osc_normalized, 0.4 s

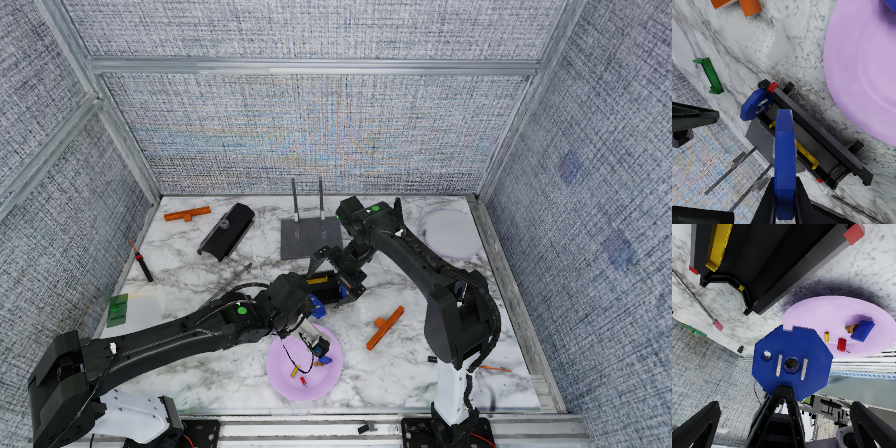R 279 -33 173, -24 57 -79, -66 -69 -30, 95. L 243 12 151, 53 -36 -76, -43 66 -61, 12. Camera -126 -51 887, 65 -1 -76, -1 -100 1

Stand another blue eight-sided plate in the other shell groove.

[0.026, -0.201, 0.028, 0.261, -0.541, 0.566, -1.00, 0.000, 0.000, 0.000, 0.000, 0.000, 0.000, 1.00]
